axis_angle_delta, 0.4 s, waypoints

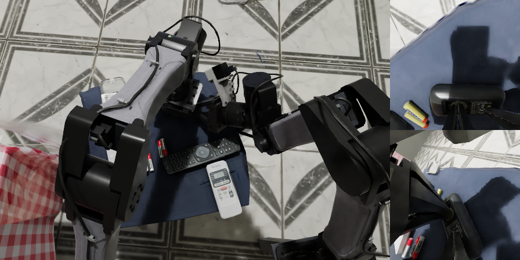R 376 -17 16, 44 79 -43, 47 -61 -64, 0. L 396 23 19, 6 4 -100, -48 -87 -7, 4. Camera 97 31 716, 31 -5 -95, -17 -98 0

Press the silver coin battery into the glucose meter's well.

right position: -1.7 -4.6 3.4; rotation: -0.58 0.63 -0.52 1.8
left position: -0.5 -1.3 3.9; rotation: 0.03 0.10 0.99 3.8; gripper: 4.0
